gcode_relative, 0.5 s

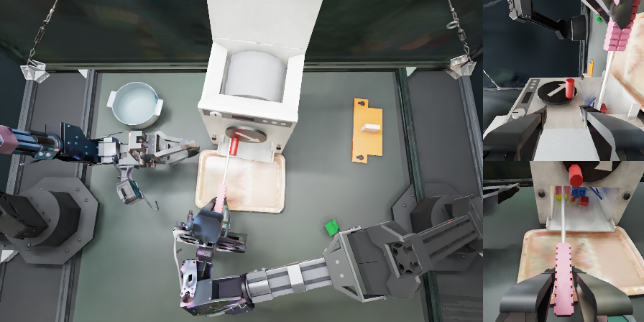R 42 58 68, 84 -15 -53, -15 -99 3, 18. L 148 115 141, 4 -100 0, 1 0 -100, 39. Camera -5 0 703, 22 2 -98, 1 -100 -1

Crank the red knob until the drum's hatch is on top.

T1 G91 G1 X24.0 Y-5.6 Z-3.7 A-0.2 B0.6 C1.6 S0.0
T2 G91 G1 X0.0 Y0.0 Z0.0 A0.0 B0.0 C0.0 S39.6
